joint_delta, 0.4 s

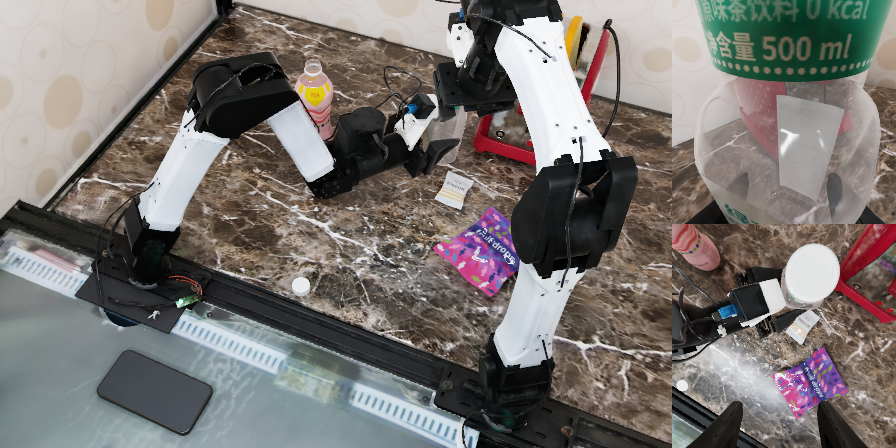R joints 34 95 110 -83 1 1, 298 -110 268, 29 20 -94, 54 -84 -1, 53. L joints -45 125 56 66 -9 8, 413 -64 109, 81 -58 -6, -58 -80 -15, 58. Camera -448 -230 929, 57 25 -79, 39 -92 0

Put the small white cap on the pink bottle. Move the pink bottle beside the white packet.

R510499495490503060499 L560563587417585417460
